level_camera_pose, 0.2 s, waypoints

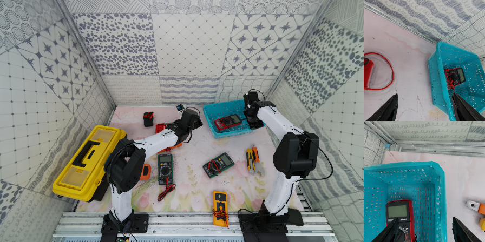R 428 648 527, 47 81 35, 22 28 -93, 70. L 66 631 514, 30 54 79, 82 -56 7, 73. Camera 802, 0 78 63, 100 -1 0
R607662382547581535522528407070 L516658379530554579582444507073

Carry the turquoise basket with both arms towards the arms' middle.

R613658378551577538521531407070 L525661380532557576579440512072
